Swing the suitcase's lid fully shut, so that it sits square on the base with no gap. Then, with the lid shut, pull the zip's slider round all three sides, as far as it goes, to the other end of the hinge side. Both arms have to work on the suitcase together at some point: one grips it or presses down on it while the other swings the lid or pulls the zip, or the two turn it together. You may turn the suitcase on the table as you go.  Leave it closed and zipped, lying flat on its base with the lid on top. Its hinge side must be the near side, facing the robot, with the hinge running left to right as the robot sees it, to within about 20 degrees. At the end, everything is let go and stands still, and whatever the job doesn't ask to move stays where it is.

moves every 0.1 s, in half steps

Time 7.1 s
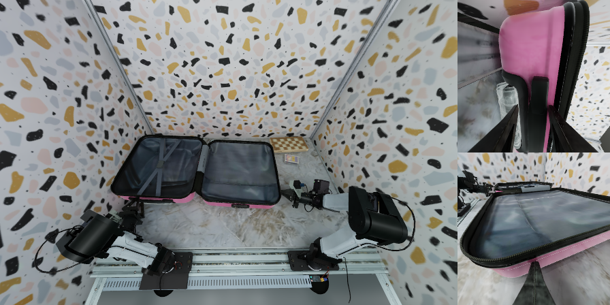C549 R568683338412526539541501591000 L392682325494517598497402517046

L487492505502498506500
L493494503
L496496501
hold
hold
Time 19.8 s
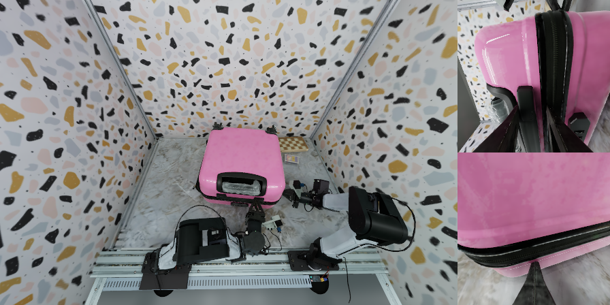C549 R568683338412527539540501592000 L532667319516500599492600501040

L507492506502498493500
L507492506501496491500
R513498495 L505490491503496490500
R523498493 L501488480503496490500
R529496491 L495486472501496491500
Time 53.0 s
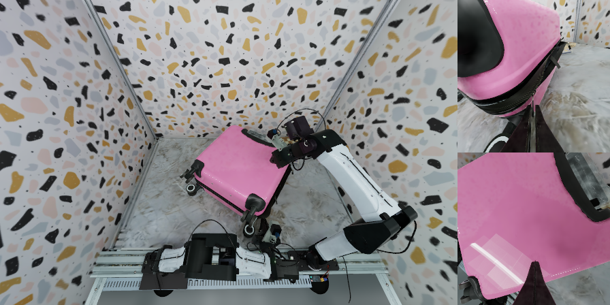C549 R547633350466588534582510556000 L542680302508516598597521488005

R426532486475474486500 L514516499490502502495
R433546483475476486500 L514516499490502502495
R443554482475480486500 L514516499490504502495
R449558486481484490500 L514516499490504502495
R458566487486488497500 L514516499490504502495
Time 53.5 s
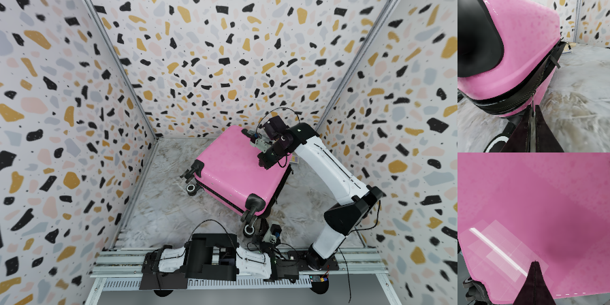C549 R537639348472594519576509564000 L542680302508516598597521489005

R480572482483494494500 L514516497490504502495
R492570484482496492500 L514516497490504502495
R489550487484496493500 L514516497490502502495
R490552487482496492500 L514516497489504500495
R493558481478496489500 L514516499489504500495
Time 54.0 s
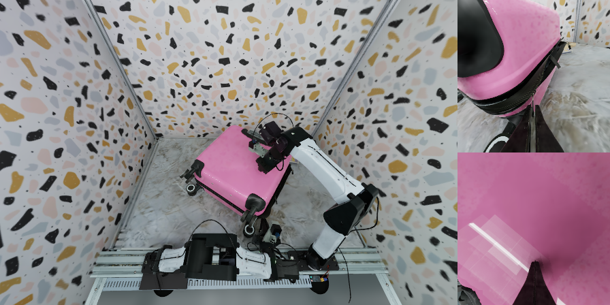C549 R538645346476596514576510564000 L542680302508516598597521489005

R494564479476496488500 L514516499489504500495
R496568478475498486500 L514516497490504502495
R497572477473498485500 L514516497490504502495
R500578474470498484500 L514516497490504502495
R502582473469498482500 L514516497489504500495
R505586470467498481500 L514516497489504500495
R505586470467498481500 L514516499489504500495
R505586470467498481500 L514516497489504500495
R505586470467498481500 L514516497489504500495
R503586471467498481500 L514516497490504502495
R505586470467498481500 L514516497489504500495
R505586470467498481500 L514516497489504500495
R503586471467498481500 L514516499489504500495
R503586471467498481500 L514516497489504500495
R505586470467498481500 L509516496490506506495
R505586470467498481500 L504516494489510511495
R503586471467498481500 L496518489489516522495
R503586471467498481500 L490520485490522530495
R505586470467498481500 L480520482491526542495
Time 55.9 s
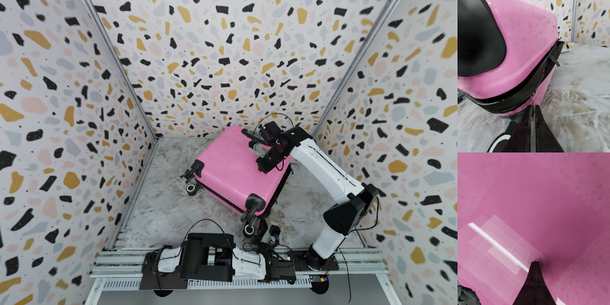C549 R538645346476596515576509564000 L540680301512516598596523484005

R505586470467498481500 L476522482492530555495
R503586471467498481500 L471520486495536562495
R505586470467498481500 L467520487500538565495
R505586470467498481500 L467520492504542565495
R505586470467498481500 L466518496511542567495
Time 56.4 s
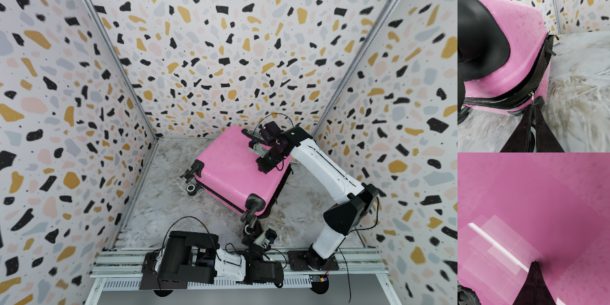C549 R538645346476596515576509564000 L534680298526521594586540468006

R503586471467498481500 L465518499515544565495
R503586471467498481500 L465518503519546564495
R503586471467498481500 L465520505521546563495
R505586470467498481500 L464520508524546561495
R505586470467498481500 L465522510525548559494
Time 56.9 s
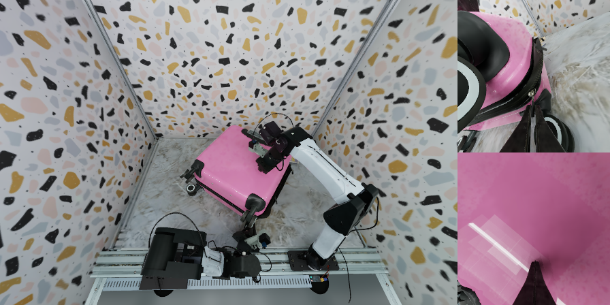C549 R538645346476596515576509564000 L529679298546520586566558451006

R505586470467498481500 L463524510526550554494
R505586470467498481500 L464524512525550548494
R503586471467498481500 L464526512524550544494
R503586471467498481500 L467528513520548539494
R505586470467498481500 L468530513516548535494
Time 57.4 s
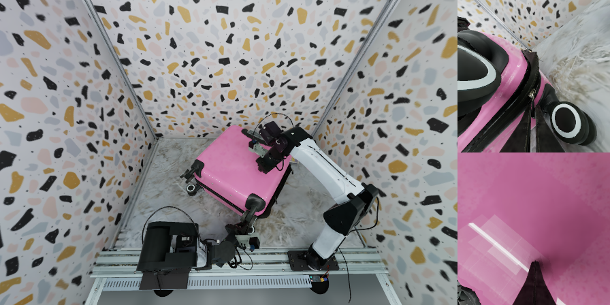C549 R538645346476596515576509564000 L523678300568518571541571442006

R505586470467498481500 L468532513510546530494
R503586471467498481500 L470536512507544529494
R503586471467498481500 L474536510501542525494
R505586470467498481500 L476538510496540523494
R505586470467498481500 L476536510490536519494
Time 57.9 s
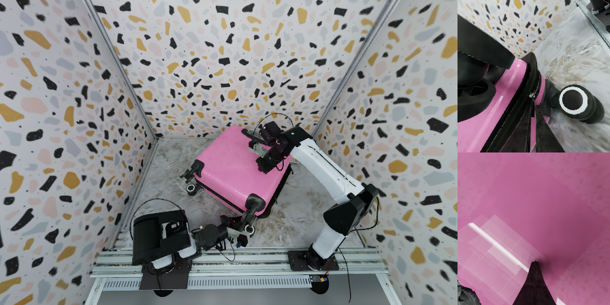C549 R538645346476596515576509564000 L519678303585519550520576438006

R505586470467498481500 L476536510485534517494
R505586470467498481500 L478534511479534513494
R505586470467498481500 L478534511475532508494
R503586471467498481500 L477530513467530504494
R505586470467498481500 L480528514461528500494
